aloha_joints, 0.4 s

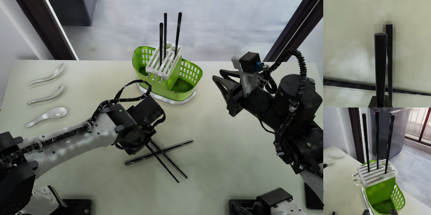R joints 21 53 50 -12 -19 -6, 294 -142 321, 74 62 -25, 65 -76 1, 21. L joints -50 95 62 -46 0 -91, 208 57 70, 12 -15 -98, 64 -75 19, 7. Camera -21 2 840, 41 -1 -91, 0 -100 1
[-0.877, 1.654, 1.083, -0.803, 0.008, -1.585, 0.07, 0.361, 0.927, 0.865, -0.212, -0.330, -0.099, 0.22]

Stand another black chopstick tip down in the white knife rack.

[-0.851, 1.434, 1.070, -0.702, -0.061, -1.245, 0.00, 0.361, 0.927, 0.865, -0.212, -0.330, -0.099, 0.22]
